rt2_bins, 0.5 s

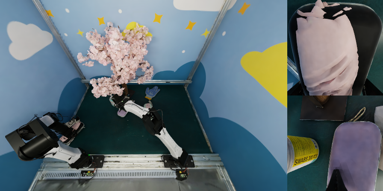R 422 123 57, 52 17 -83, -29 -89 -36, 0. L 189 503 28, 4 -1 -100, -43 -90 0, 83. Camera -52 -54 803, 63 -2 -78, -1 -100 2

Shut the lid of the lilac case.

0 128 128 128 129 126 127 255 128 128 128 128 128 128 137
